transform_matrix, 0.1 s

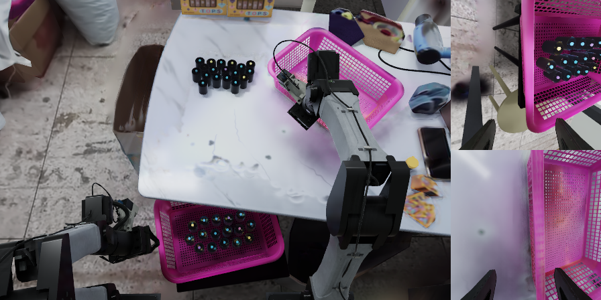R 491 -256 117, 44 -13 -89, 60 -69 40, 64. L 161 180 -46, 10 -43 -90, 16 -88 44, 64. Camera 4 -6 868, 43 -3 -90, -1 -100 3
right matrix: 0.664 0.605 0.441 0.491 0.713 -0.689 -0.130 -0.256 0.225 0.401 -0.888 0.117; gripper: 0.064
left matrix: 0.982 0.161 0.102 0.161 0.190 -0.883 -0.430 0.180 0.021 0.441 -0.897 -0.046; gripper: 0.064

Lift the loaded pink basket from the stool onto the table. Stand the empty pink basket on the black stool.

right matrix: 0.630 0.615 0.474 0.509 0.747 -0.646 -0.155 -0.255 0.211 0.452 -0.867 0.122; gripper: 0.063
left matrix: 0.983 0.170 0.072 0.151 0.183 -0.853 -0.488 0.169 -0.022 0.493 -0.870 -0.057; gripper: 0.061
